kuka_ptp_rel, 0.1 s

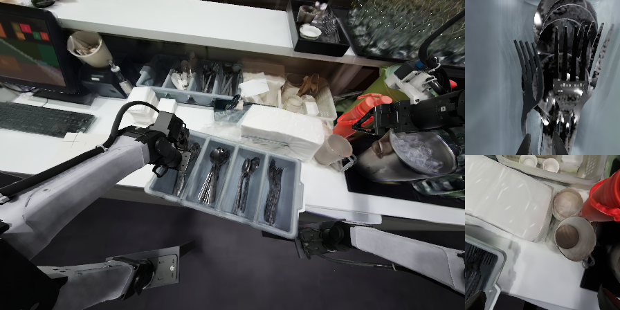R joints -13 77 99 -85 -5 -11, 270 -359 300, 46 -1 -89, -2 -100 1, 92. L joints -21 97 66 -46 0 -1, 325 187 63, 21 -8 -97, -34 -94 1, 16. Camera 84 60 569, 45 -12 -88, -14 -99 7

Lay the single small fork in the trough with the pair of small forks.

L: PTP_REL {A1 0.02, A2 -0.14, A3 0.21, A4 -0.36, A5 0.02, A6 0.13}
L: GRIP(15.4)
